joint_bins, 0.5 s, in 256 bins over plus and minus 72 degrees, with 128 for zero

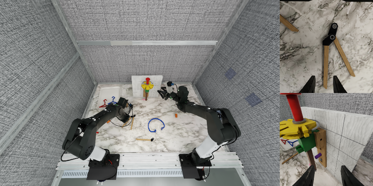R joints 12 101 56 35 -33 -6, 466 -107 211, 68 71 -16, 72 -69 0, 46. L joints -20 90 54 -42 7 16, 277 182 55, 15 -18 -97, -60 -80 6, 32. Camera -57 67 796, 64 0 -77, 0 -100 0

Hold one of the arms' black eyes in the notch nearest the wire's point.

128 128 128 128 128 128 128 128 128 128 128 128 128 86
